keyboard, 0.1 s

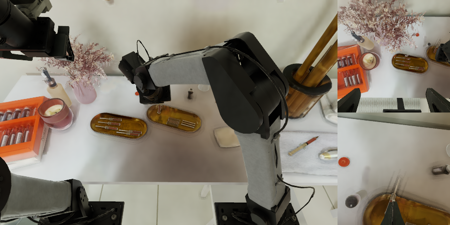R -29 502 478, 14 81 57, 99 -16 -2, 2. L -264 253 362, 0 88 47, 100 1 0, 92. Camera 573, 1 78 62, 100 -1 0

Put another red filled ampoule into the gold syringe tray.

R> a12 f5 s17 k3 q9 l1 x2
